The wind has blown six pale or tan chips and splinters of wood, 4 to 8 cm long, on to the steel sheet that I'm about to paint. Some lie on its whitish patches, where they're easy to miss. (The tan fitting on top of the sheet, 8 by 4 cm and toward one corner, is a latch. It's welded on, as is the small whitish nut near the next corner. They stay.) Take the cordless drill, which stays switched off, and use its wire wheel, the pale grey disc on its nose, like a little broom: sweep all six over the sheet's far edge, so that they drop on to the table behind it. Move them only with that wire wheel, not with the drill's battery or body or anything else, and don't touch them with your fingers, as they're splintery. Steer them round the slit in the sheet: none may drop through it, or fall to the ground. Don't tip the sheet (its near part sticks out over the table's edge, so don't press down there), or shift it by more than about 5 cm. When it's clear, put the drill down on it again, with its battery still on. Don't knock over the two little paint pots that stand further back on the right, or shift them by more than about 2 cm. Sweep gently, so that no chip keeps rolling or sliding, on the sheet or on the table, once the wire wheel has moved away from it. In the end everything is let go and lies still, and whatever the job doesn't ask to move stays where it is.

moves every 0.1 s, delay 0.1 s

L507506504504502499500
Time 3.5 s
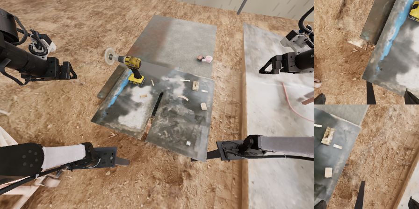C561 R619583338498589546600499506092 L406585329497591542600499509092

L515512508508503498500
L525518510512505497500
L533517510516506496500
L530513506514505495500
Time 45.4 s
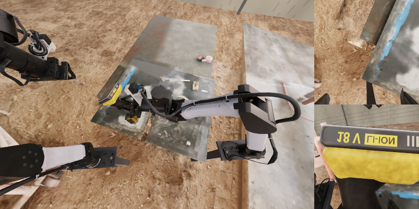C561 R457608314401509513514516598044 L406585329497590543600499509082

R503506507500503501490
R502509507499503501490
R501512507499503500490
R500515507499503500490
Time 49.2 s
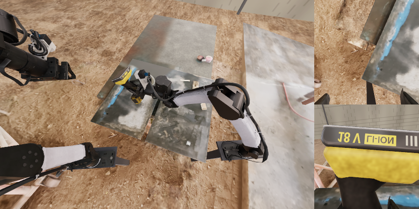C561 R463620354405501531531509595044 L406585329497590543600499509082

R517528540491501498490
R511528531491500499490
R514527533492500500490
R516527538492500501490
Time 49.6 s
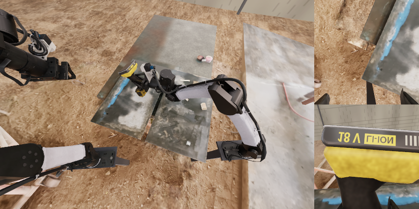C561 R467619364405498533532509594044 L406585329497590543600499509082

R514527534492500500490
R518527539491501501490
R521527542491502501490
R517527535491501501490
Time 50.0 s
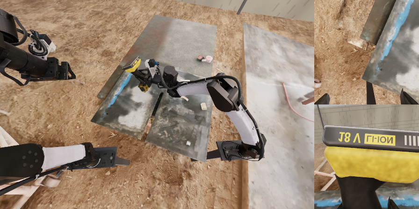C561 R472619373406494532532508594044 L406585329497590543600499509082

R519528538491501501490
R520529542491501502490
R517529535490501501490
R519528538490502501490
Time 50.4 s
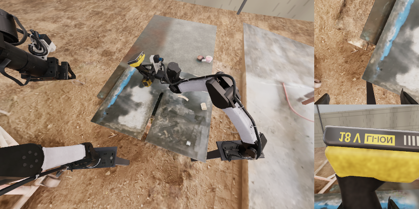C561 R477619383406488533532507594044 L406585329497590543600499509082

R521528542490502501490
R517528535490502501490
R519527536490503501490
R519525537490503502490
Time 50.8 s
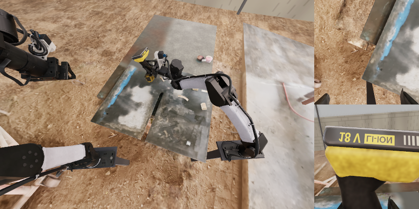C561 R482618392407485534533507594044 L406585329497590543600499509082

R517523536490502501490
R517520535489502500490
R515499532489502499490
R514477528490501499490
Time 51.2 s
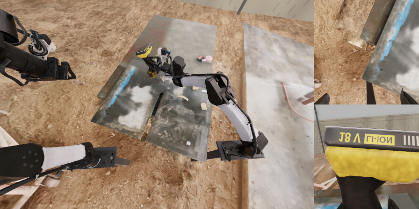C561 R486618401408484535534509593044 L406585329497590543600499509082

R512457524492501500490
R510427519500500503490
R506422511506500506490
R505427503510499508490
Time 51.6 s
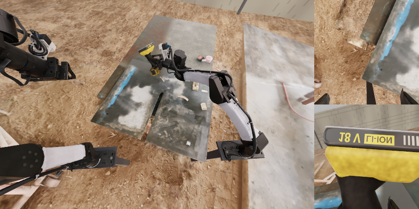C561 R489618409408496540538522590044 L406585329497590543600499509082

R498430491509503506490
R491429481507507503490
R494431484507506503490
R494427484509504504490
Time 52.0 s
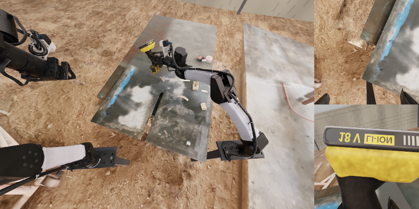C561 R488619409410500544543523587044 L406585329497590543600499509082

R497422486512501506490
R502421489511501507490
R503421490511500507490
R503422489511500507490
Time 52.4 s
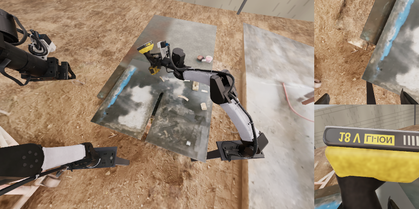C561 R487618408411500545544522587044 L406585329497590543600499509082

R503424489510500507490
R494432477508505505490
R486444467506510502490
R484457468505510501490
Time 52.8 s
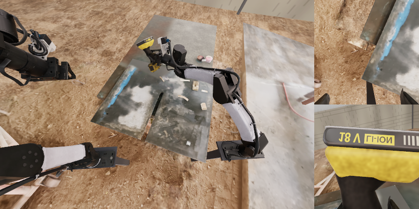C561 R486607404413497550549520585044 L406585329497590543600499509082

R480472466503512500490
R481489468500515498490
R490501481498515497490
R492506485497518496490
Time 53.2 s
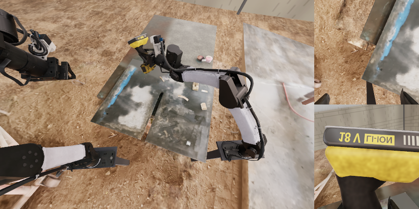C561 R476600389417497556555517582044 L406585329497590543600499509082

R493505483496521495490
R500499491498519497490
R502495491499519499490
R502493489499517500490
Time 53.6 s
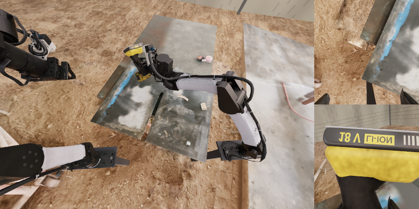C561 R471607382427506568568517572044 L406585329497590543600499509082

R502495489499517500490
R504494493499513500490
R506500499499509501490
R509504505499506501490
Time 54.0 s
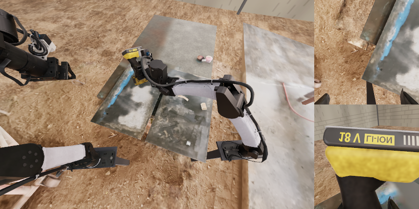C561 R469608377435508575575515564044 L406585329497590543600499509082

R510507507500505502490
R509507508500504502490
R507508507499504501490
R506510506499503501490
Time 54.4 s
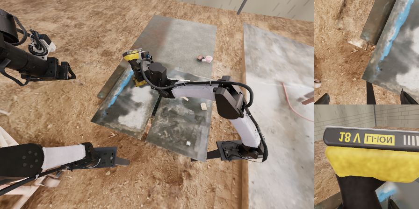C561 R470609377436507577577516562044 L406585329497590543600499509082

R506513506
R506516507
R505517507
R504516506
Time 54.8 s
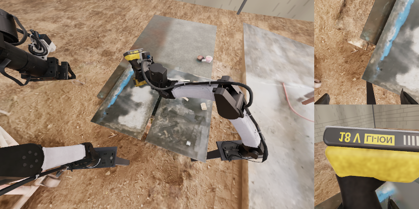C561 R471609377437505578577516562044 L406585329497590543600499509082

R503515506
R503515506498502499490
R504515507498502499490
R504515507
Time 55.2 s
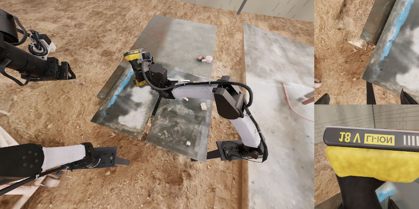C561 R471609377437505578577516561044 L406585329497590543600499509082

R502514505
R502515505
R502514505
R501514504
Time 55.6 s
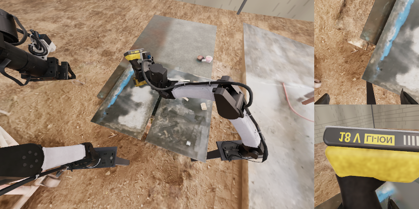C561 R471609377438505578578517561044 L406585329497590543600499509082

R501514504
R500514502
R499513501
R498513500
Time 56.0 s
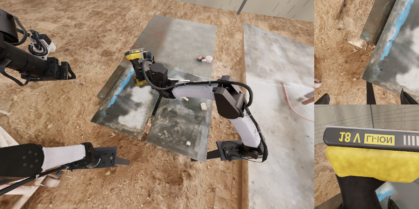C561 R472610378439505579578517560044 L406585329497590543600499509082

R498511499
R498507499
R499502499
R499497499
